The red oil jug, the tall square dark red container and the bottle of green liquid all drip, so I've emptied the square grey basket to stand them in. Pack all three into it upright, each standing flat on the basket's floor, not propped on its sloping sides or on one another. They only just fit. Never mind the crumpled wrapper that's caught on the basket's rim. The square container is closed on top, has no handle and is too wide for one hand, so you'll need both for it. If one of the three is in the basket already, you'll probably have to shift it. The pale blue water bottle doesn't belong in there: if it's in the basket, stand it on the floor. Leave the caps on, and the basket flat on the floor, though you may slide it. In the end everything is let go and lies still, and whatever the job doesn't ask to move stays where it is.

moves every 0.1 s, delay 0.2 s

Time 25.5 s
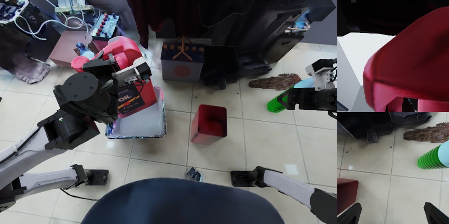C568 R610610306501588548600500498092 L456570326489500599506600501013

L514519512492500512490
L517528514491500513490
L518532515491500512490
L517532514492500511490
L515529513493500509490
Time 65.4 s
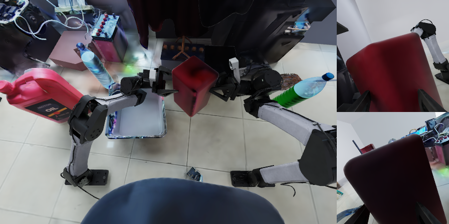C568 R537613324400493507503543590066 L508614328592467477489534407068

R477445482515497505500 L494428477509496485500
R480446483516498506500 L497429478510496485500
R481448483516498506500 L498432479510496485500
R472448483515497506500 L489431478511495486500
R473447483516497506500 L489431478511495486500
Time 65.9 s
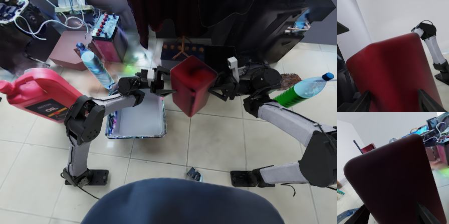C568 R536612323400493506503544590066 L506613327592467478490533406068

R474448484516498506500 L491431479511495486500
R469448484516498506500 L486431479512494486500
R459454485514496506500 L477434478512492488500
R462454485513497506500 L479435479511492488500
R456457488513496506500 L474435479513491488500
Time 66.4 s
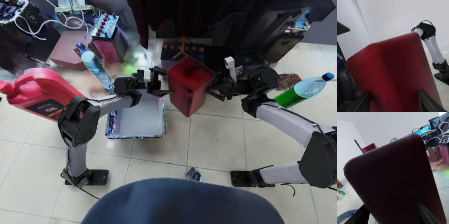C568 R533611323400493505501543590066 L503611326593468480491534406068

R453461488512496506500 L472439481512491489500
R446464488511495506500 L466443481511489490500
R444463487511496506500 L463443482512489491500
R444460485511496507500 L464443482513489490500
R445459484511496507500 L465443483513489490500
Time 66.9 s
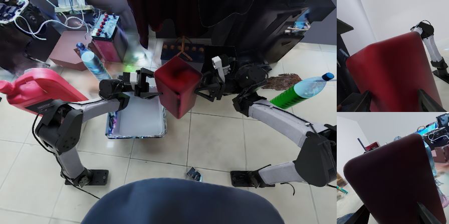C568 R520609320400493499496543590066 L491609322595473485495533406067

R446459484511497508500 L466445484513489490500
R446461483510497508500 L467448485513489491500
R447463483510497508500 L467450486514489491500
R448464483510496508500 L468453487514489491500
R448464483510496509500 L469454488514489492500
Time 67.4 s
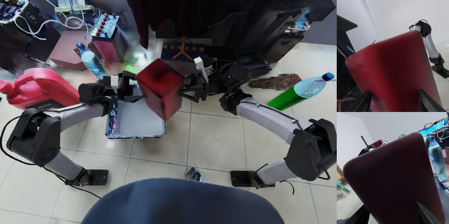C568 R506608318401493493490542590066 L476608318597478492500534406067

R449465482509497509505 L470456489514489492500
R449465481509497509500 L470457489514488492500
R449464480509497509500 L471457489514488492500
R448463480509497510500 L470456490515488492500
R458461481509498510500 L481455492515490491500
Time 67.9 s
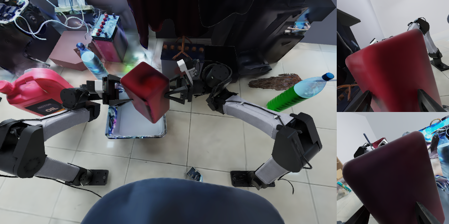C568 R494610317401493488486541590065 L464609316598483497503533406067

R460461480509499510500 L483455493515490491505
R462461479508499510500 L484455493515490491500
R460461479508499510500 L482456493515490491500
R464460480508499510500 L487455494515491491500
R467460480508499510500 L490455496515491490500
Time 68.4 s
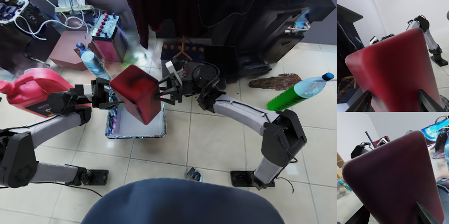C568 R484612316402492483482541590065 L454610313599487503507534406067

R469460480507499510500 L491455497514491490500
R468460479507499510500 L491456496514490490500
R468460478507499510500 L490455496514490490500
R470459478507500510500 L492455497515491490500
R470458478508500510500 L493455499515490490500
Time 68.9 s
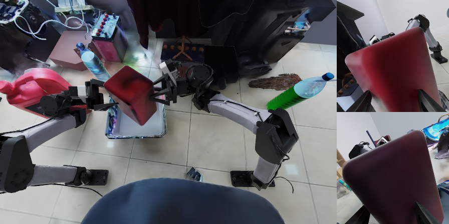C568 R479613315402492481480540589065 L450610313599489505509534406067

R470458477508499510500 L492455501515490489500
R471458477508499510500 L494455501515490489500
R474458477508500511500 L496454501515490489500
R476457477508500511500 L498454500515491489500
R476457476508500511500 L498454500515491489500
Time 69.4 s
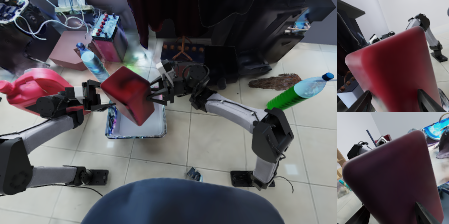C568 R477613315402493481479541589064 L447611312599491507510533406067

R476457476508500511500 L498454500515491489500
R476457476508500511500 L498454500515491489500
R476457477508500511500 L498454500515491488500
R477457477508500511500 L499454500515491488500
R477457477508500511500 L499454500515491488500
R477462477508500510500 L499458501515490489500
R477467477508500510500 L500462503516490490500
R478479477507500509500 L500472506515490491500
R478491478507500507500 L501480509515490492500
R479498479507500507500 L501490511515490493500
R479502481508499507500 L502497514515489494500
R479503482508499508500 L502499515516489495500
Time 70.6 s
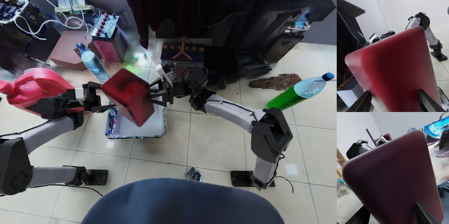C568 R476616315402494480479541589064 L447614312599491508510533406067

R480501483509499508500 L502498515517489495500
R481499483509499508500 L503497514518490496500
R481498484510499508500 L504497514519490496500
R481497485510499509500 L504497514520490496500
R481497485510499509500 L504498513521491497500
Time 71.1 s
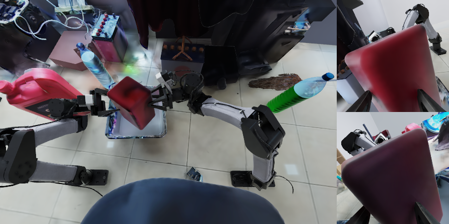C568 R476628315402496480480543588064 L446627313599495509510531405066

R481497486511500509500 L504498513521491497500
R481495487511500509500 L504498513521492498500
R481494488510500509500 L504497512521492498500
R481494489510500508500 L505496512521493498500
R481492489509500508500 L505494511520494498500
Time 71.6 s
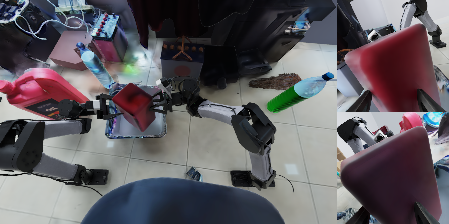C568 R476639315402498479480543588063 L446637313600497510510531405066

R482492489509501508500 L505492511519494498500
R482491490507501507506 L505491510517495498500
R483497490505501505500 L505494509515495498500
R484505490502500503500 L504498509511496498500
R485512490500499500500 L503503508508496498500
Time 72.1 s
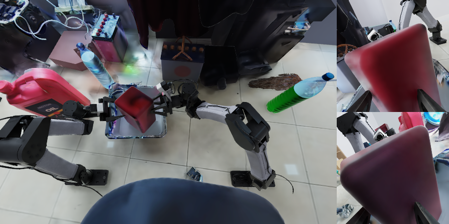C568 R476646316403499478479542588063 L446644313599499510510531405066

R483508491499497500500 L502500505508494499500
R481505492499495500500 L500497503507492500500
R479506489497491500500 L497498500505487502500
R477508487495488499500 L495499499502484504500
R474508484494486499500 L493497497501481505500
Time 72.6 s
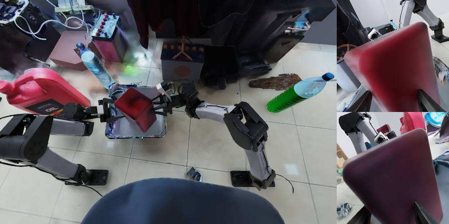C568 R476646316403498476477539589061 L446645312599498513513534407066

R473507480493485499500 L492496495500480506500
R471507477492484499500 L492496494501480505506
R471508474492483499500 L493495493502481505500
R470508472492482499500 L494495493502483504500
R470509470492483498500 L495495493503485504500
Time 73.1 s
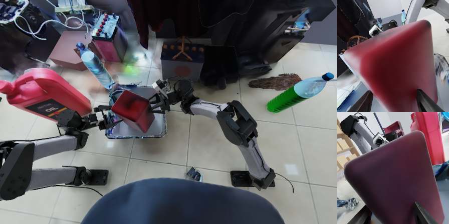C568 R472646316408495462463539584060 L443645307594504534531533411063

R473509469493486497500 L496495496503488503500
R473510469493487497500 L497494496504491503500
R473511469493488497500 L498494497504493503500
R472512469493488497500 L497493496505493503500
R473513469494490498500 L499492496506495502500
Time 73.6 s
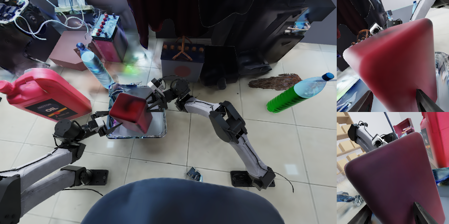C568 R469647316413492451452540578060 L441645303587507548543533416063

R473514470495491498500 L500490495507498502500
R473514470495493498500 L501489496507499502500
R474514470495494497500 L501489497507500502500
R475514470495494497500 L502489498507501501500
R475514471495494497500 L502489499507502501500
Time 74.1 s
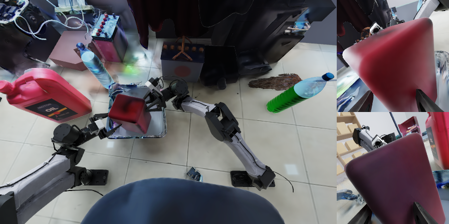C568 R468647316416491446447540575060 L441645301584508553548534419062

R475514471495494497500 L502489499507502501500
R475514471495495497500 L502489499508502501500
R476514471495495497500 L502489499508502501500
R476514471495495497500 L502489499508502501500
R476514471495495497500 L502489499507502501500
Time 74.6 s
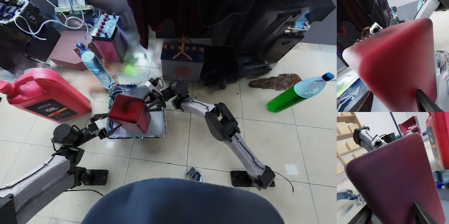C568 R468647316416491446447540575060 L441645301584508554548534419062

R476514469496494497500 L502493498505501502500
R477513468497493498500 L501497498502500503500
R478513466498492498500 L501498498501499505500
R478513465499492498500 L501498497499498506500
R478513464500491498500 L501493498500497507500
R478513465499491497500 L501488499500496508500
R479513465500491497500 L502486497500496508500
R479513465500491498500 L502484496501496507500
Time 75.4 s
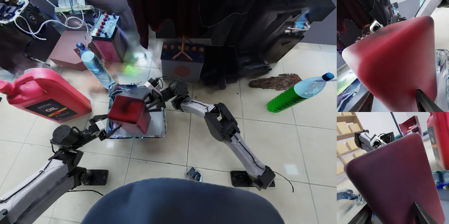C568 R467647315417491445447540575060 L441645300581512557550534421062

R479513464500491497500 L502482495502497507500
R479513465499491497500 L503480494503497506500
R479513465499491497500 L504478493503498505500
R479513465499491496500 L504476492504498505500
R480513466499491496508 L506474492505499504500
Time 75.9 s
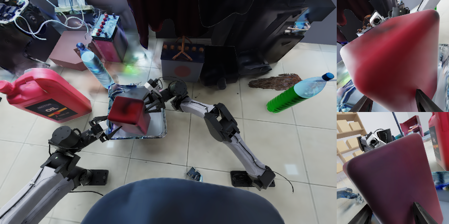C568 R467647314417491444446538575059 L440645298575522562553536423061

R480513466499491496500 L507471492505500503500
R480513467498491496500 L507471493506502501500
R480512467497491495500 L508469492507504500500
R481512467497491495500 L510466492508505498500
R480512468497491495500 L510465492509505498500
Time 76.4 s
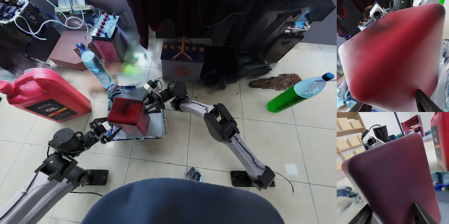C568 R466647313418492443445536575059 L440645297568530567556537426061

R481512468497491495500 L512463491509507497500
R481512468497491495500 L513460490510508495500
R481512468497492495500 L514460491510509495500
R481512469497492495500 L513460491511509494500
R481512469497492495500 L513460492511509494500
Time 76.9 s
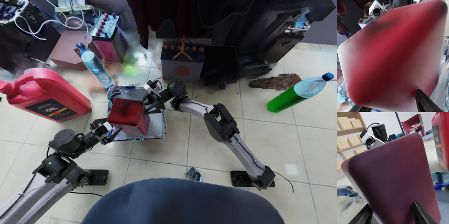C568 R466647313418492443444536575059 L440645296565533568557539427061

R481512469497492495500 L513460492511510494500
R481512469496492495500 L513460492511510493500
R481512469496492495500 L514460492511510493500
R481511469496492495500 L514460492511510493500
R481512469496492495500 L513460492511510493500
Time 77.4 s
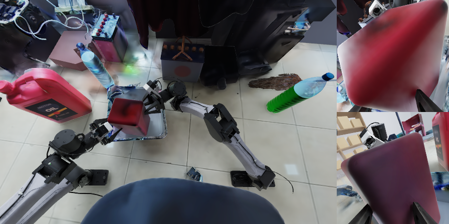C568 R466647313419492443444535575058 L440645296565533568557539427061

R481511469496492495500 L513459492511510493500
R481508474496494496500 L513463490509510494500
R481504479496496498500 L513466488508509495500
R481500483495498499500 L514470486506509495500
R481496488495500500500 L515474484505509496500
R481496489495501500500 L514474486504509495500
R480496490495501501500 L514472485505508495507
R479496490496501501500 L514470485505508494500
R479496490496501501500 L515470484505508494500
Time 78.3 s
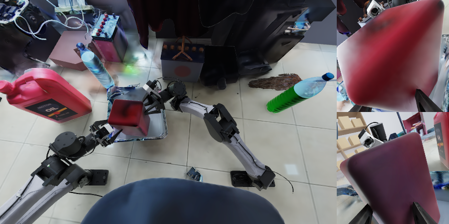C568 R466647312419493441443537574058 L441645294564534569557540428061

R479496490496502502500 L516470484504508494500
R479497490496502502500 L517469484504508493500
R479497490496502502500 L518468483505508493500
R478497491496502502500 L519467482505510492500
R478497490496502502500 L520466482505511492500
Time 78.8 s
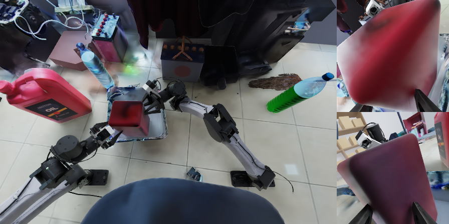C568 R466647312420493441443537573058 L441645292560535571559541430060

R478497490496502502500 L520465483505512491500
R479497490496503502500 L521465483505513491500
R478497490496503502500 L521465485506514490500
R478497490496503502500 L520465486506514490500
R478497490496503501500 L520465486506514490500
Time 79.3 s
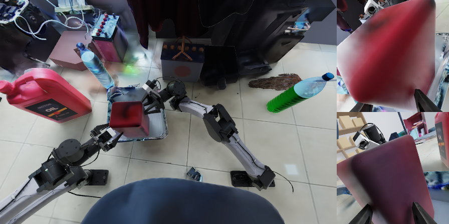C568 R466647312420493440442537573058 L442645290558537572560541431060

R478497490496503502500 L520464486506514490500
R478496490496503502500 L520464486506514490500
R478497490496503502500 L520464486506514490500
R479496490496503502500 L520464486506514490500
R479496490496503502500 L520464486506514490500
R480497491496503501514 L519467487505513491514
R482498492496502501509 L517469487505512491508
R487500493498502500510 L513475491504509493509
R492501494499501499504 L507481495504505495500
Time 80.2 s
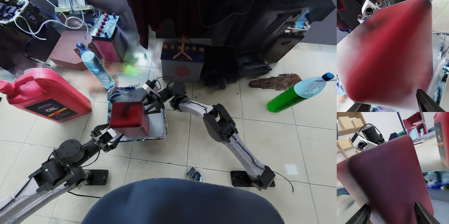C568 R466647313420493441443538573067 L443646289560537571558541430068

R499503497500500498510 L502487493503502497509
R506499501501499498507 L495492493502499498506
R513492505503500499496 L486494490501498499505
R519482510505501501495 L477498491499496500500
R520475509508505503490 L466502496494496501490
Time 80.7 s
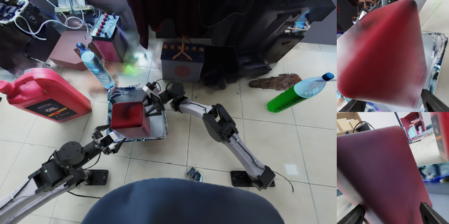C568 R466653312419494442445543572078 L444646286563538568555541427080

R521473510511509504493 L458507502489496503489
R517475504514513503492 L454510512486497503468
R514480503516517503500 L460502512487503501473
R508486503515516502500 L475497507490508499486
R506492501515516499500 L481498507492512497470
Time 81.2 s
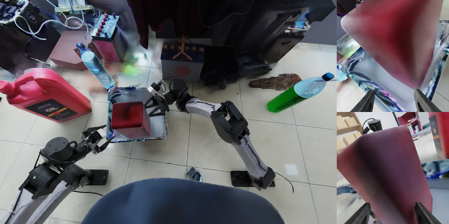C568 R472650311416498447450540577065 L430649289557546568561532427052

R506495500516516497500 L481498509496513495471
R507494498515515496500 L475498514497510495485
R508491497517515495500 L477507513497510494489
R507495494518514492500 L481513510498512493490
R505496493516511493500 L486511506500510494500
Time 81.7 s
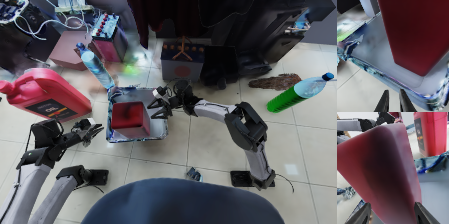C568 R476651310407508464468532589064 L419655295564553555558513419013

R503497490518510492500 L494516504500509494496
R503499489519510490500 L502518503501510494500
R503498491516508492500 L501513503501507495500
R499497490516507491500 L506512504501504497500
R498498490517507491500 L513508504503503498500
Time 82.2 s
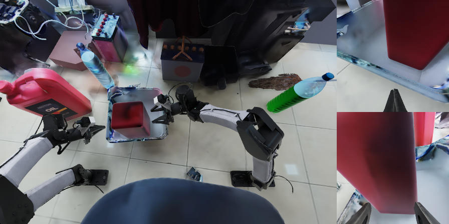C568 R478656306405525480486521597064 L418667296577550539547498412000

R496499488516506491500 L516506503
R493496488515505493500 L512504503498498498500
R490492493512503496500 L507499504498497497500
R489489497509502498500 L504496503498497497500
R487486497506500500500 L501495502498497497500
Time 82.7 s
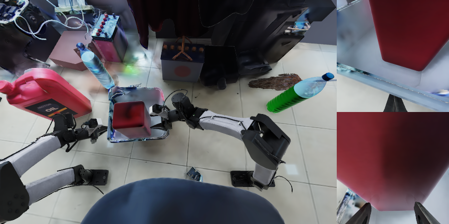C568 R476660301408539491495509599064 L424671297580548535540500408000

R483484496505499502500 L501494501498498498500
R478482495505498503500 L501494500499498498500
R472481493505497504500 L501493500
R467481491505496505500 L501492499499499497500
R465483490505496506500 L501492499499500497500
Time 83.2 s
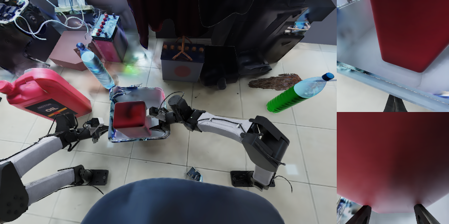C568 R474661300410544495497507600064 L425672297580548536542499409000

R465483489504496506500 L502491498500500496500
R465484489503496506500 L502491498500500496500
R466484489503496507500 L502491498500500496500
R467484488503495507500 L502491498499500496500
R471485488503495506500 L503490498499500496500
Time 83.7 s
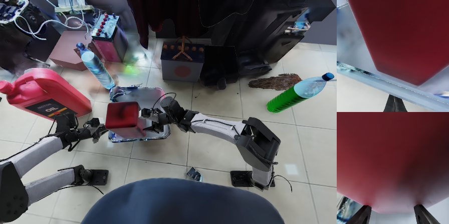C568 R466660299410544496497504600064 L425672297580548536541499409000

R470485488503495507500 L503490497499500495500
R476486488503496506500 L503490497500501495500
R482487489503497506500 L503490497500501495500
R492486491503497505500 L499490497500501495500
R501484494503497505500 L494490497500501496500
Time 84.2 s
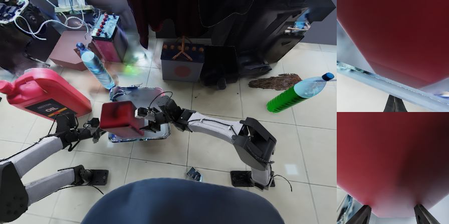C568 R463658299410543495496504600064 L425672297580548536542498409000

R509481496502498505500 L487491497500500496500
R514477498503498505500 L482491498499499496500
R513465501504498507500 L481492498498499497500
R508458504505498509500 L484494498
R508458505505497509500 L485495497
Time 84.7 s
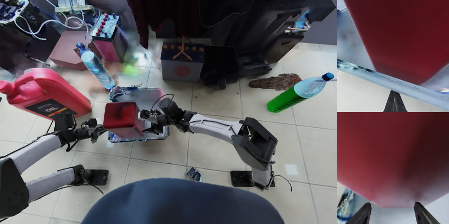C568 R466663298412547494497507600064 L423671297581546536540500408000

R510466505505497507500 L485496496497498500500
R512471504504497506500 L483496497497497500500
R512472503504497505500 L484496497497497500500
R510471502504497505500 L485496497497497500500
R510472502504497505500 L486496497496497500500
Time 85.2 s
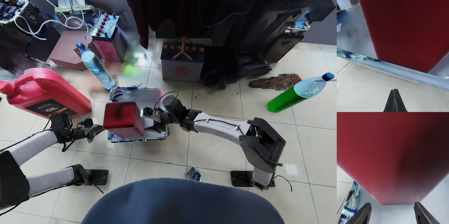C568 R469659299411545495497506600064 L419671298581546536540501408000

R511473502504497505500 L485496497496497500500
R510475501504497505500 L487496497496497499500
R507476500504497505500 L490496497495497499500
R504476499504497505500 L493496496495497499500
R503476499504496505500 L493495497495497499500
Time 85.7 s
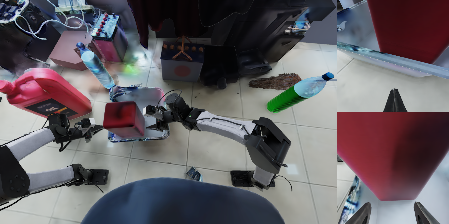C568 R472657300411545496498506600064 L415671298581546537540503408000

R503475499504496505500 L493495497495497499500
R503475499504496505500 L493495498495497499500
R502478500504497505500 L495496497495497499500
R501485500503498504500 L498499495495498499500
R500494500 L500500494495499499500
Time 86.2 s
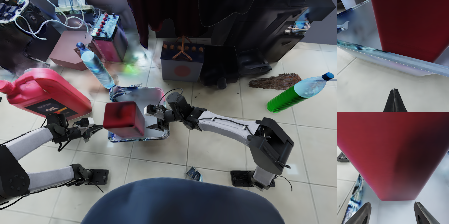C568 R473654300410543495496505600064 L414670298580546538541503409000

L500500496497500499500
R499502501 L500500498
R499502501
R499501502
R499502502
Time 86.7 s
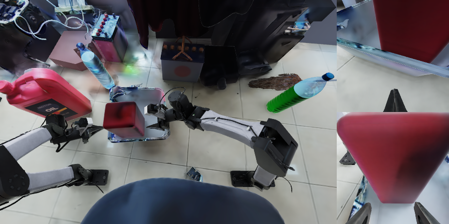C568 R473650300409541494494503600064 L414670297581546537542498409000

R499502502
R499502501
R499502501
R500502501
R500503501
R500503500
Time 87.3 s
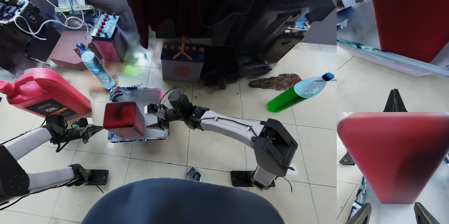C568 R473650300409540494494502600064 L414670297581546537542498409000

R500503500
R500503500
R500503501
R500503501
R500502501
R500502500
R500502500 L497497501502499502517
R500502501 L495494502503498504517
R500502500 L490487505506496508532
R500502501 L486480507509494511520
R500502501 L480473510511491515518
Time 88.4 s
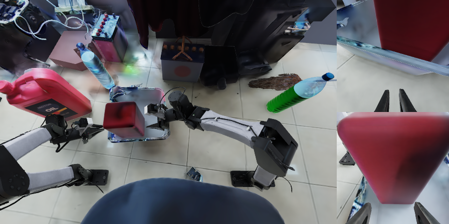C568 R473650300408540494494502600064 L413670297579548537543500410021

R500502500 L477470511511489516509
L475470511511488517505
L475471511510488517500
R500502501 L474473511510487517500
R500502500 L473473512511487518500
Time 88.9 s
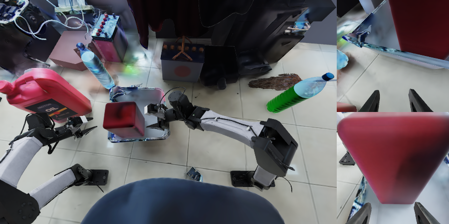C568 R473650300408540494494502600064 L405659301564554554548526416044

L472471512512486518500
L472468513514486519500
L470464514516485520500
L469461514517485520500
L469456513518485520500
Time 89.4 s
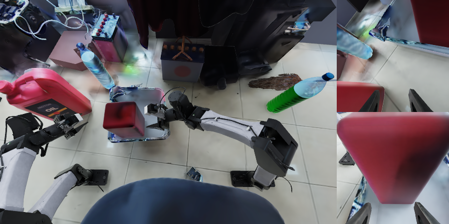C568 R473650300409540494494502600064 L398652303546559566550544426044

L469453512519485521500
L470449510520485521500
L470446508520485522500
L470444507520484522500
L470443507521484522500
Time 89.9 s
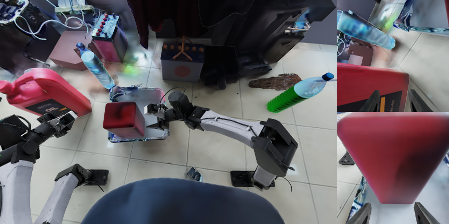C568 R473650300409540494495502600064 L389639305520554582545569443044

L470443507522484522500
L470443507522484523500
L470443509522485524500
L470442510523485525500
L468444513524485526500
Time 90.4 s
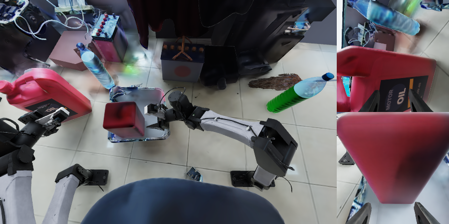C568 R473651300409540494495502600064 L380627306495543590535585461044

L467446514525484527500
L468454518523485524500
L471463518520487521500
L475469517517489517500
L481472515516492513500
